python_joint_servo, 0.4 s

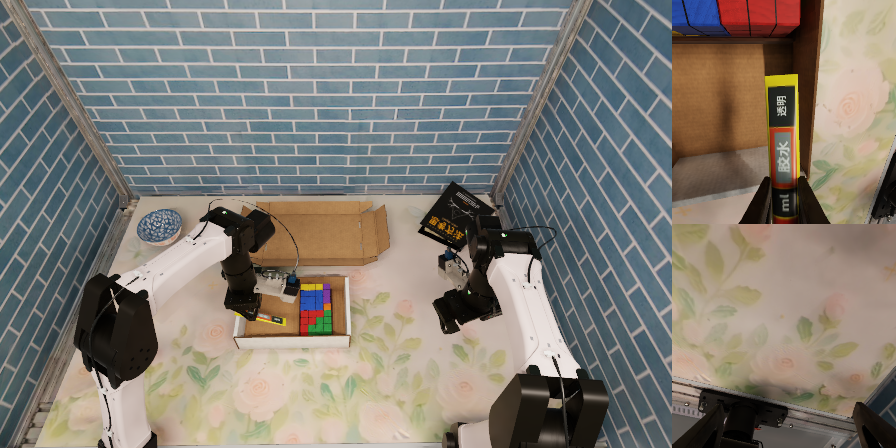R joints -5 81 76 -85 0 -25, 230 -326 169, -1 0 -100, 34 -94 0, 88. L joints -29 113 98 -83 10 60, 282 113 110, -22 -8 -97, -97 -2 22, 19. Camera -119 -62 895, 64 -1 -77, -1 -100 0
right.servo_j([-0.091, 1.422, 1.332, -1.481, 0.006, -0.440])
right.gripper.move(0.088)
left.servo_j([-0.514, 1.977, 1.704, -1.452, 0.175, 1.042])
left.gripper.move(0.019)

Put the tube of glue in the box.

right.gripper.move(0.087)
left.servo_j([-0.522, 1.945, 1.563, -1.323, 0.204, 1.047])
left.gripper.move(0.015)
